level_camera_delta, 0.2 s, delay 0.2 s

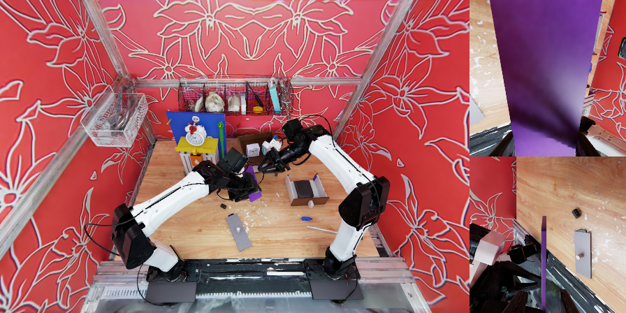R 104 592 451, -77 62 -13, 60 78 15, 32. L 63 629 369, 61 78 15, 77 -62 15, 51. Camera 862, -1 75 66, 100 1 0

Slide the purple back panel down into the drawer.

R494505499499500500499 L500501500499500500460
